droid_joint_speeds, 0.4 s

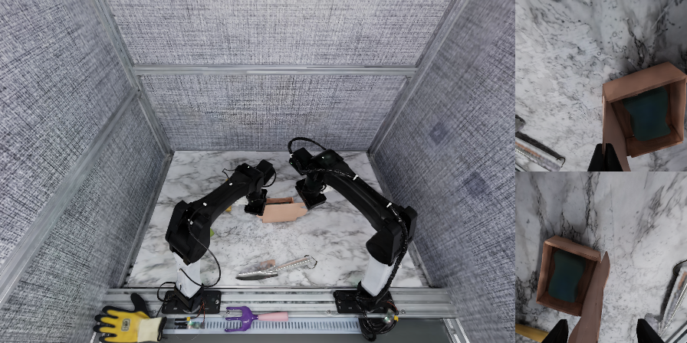R joints 34 106 107 -87 4 102, 297 -112 191, 10 -2 -99, -92 -38 -9, 53. L joints -36 108 94 -70 6 -112, 297 65 124, 4 -15 -99, 97 -25 8, 2. Camera -124 72 881, 64 0 -77, 0 -100 0

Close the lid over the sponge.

[-0.01, 0.03, -0.25, 0.22, -0.03, -0.02, 0.45, 0.00, 0.00, 0.00, 0.00, 0.00, 0.00, 0.99]
